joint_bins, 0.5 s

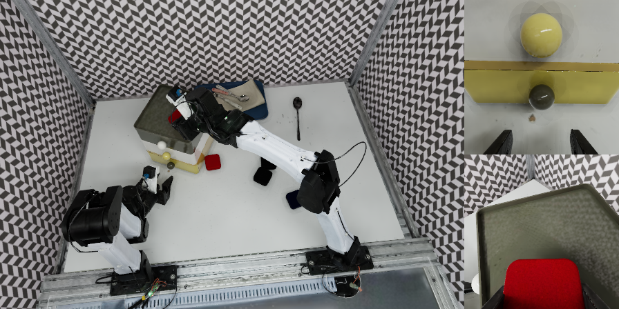R joints 47 123 120 -29 0 -1, 419 149 248, 57 61 -55, 74 -68 1, 57. L joints 2 100 7 73 25 9, 326 246 44, 86 -40 -32, -41 -91 2, 48. Camera -116 29 942, 49 -3 -87, -9 -100 -2

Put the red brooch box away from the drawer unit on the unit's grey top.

128 128 126 130 128 128 44 127 129 129 130 126 129 128
